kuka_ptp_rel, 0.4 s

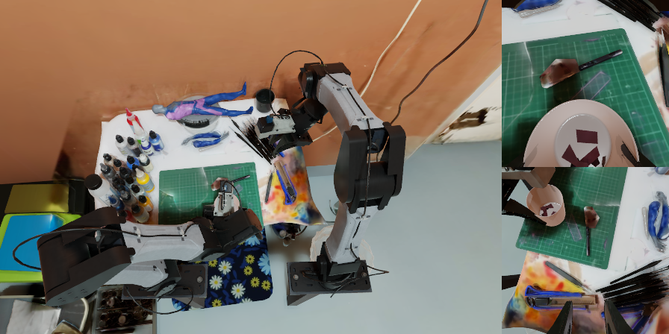R joints 6 108 91 -80 -34 -105, 316 -78 158, -16 55 -82, 94 33 4, 30. L joints -66 71 17 -9 -39 -51, 185 54 34, 72 -6 -69, -9 -100 -1, 67. Camera -118 14 847, 47 -3 -88, -3 -100 2

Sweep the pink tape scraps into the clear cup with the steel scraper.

R: PTP_REL {A1 -0.03, A2 -0.14, A3 -0.31, A4 0.19, A5 -0.03, A6 -0.04}
L: PTP_REL {A1 0.11, A2 -0.23, A3 0.05, A4 -0.20, A5 0.04, A6 0.11}
L: GRIP(65.6)
